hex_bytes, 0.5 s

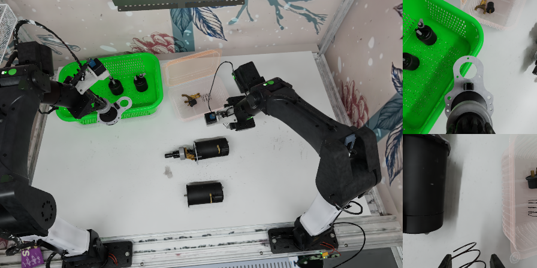R 79 728 412, -37 91 17, -26 -28 93, 34. L -301 606 409, 36 85 38, 68 4 -73, 26. Camera 847, -1 89 45, 100 1 0

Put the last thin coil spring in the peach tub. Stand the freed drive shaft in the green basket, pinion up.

882AB397477E70D713FFF7D460A80291B7BC5DFFFF
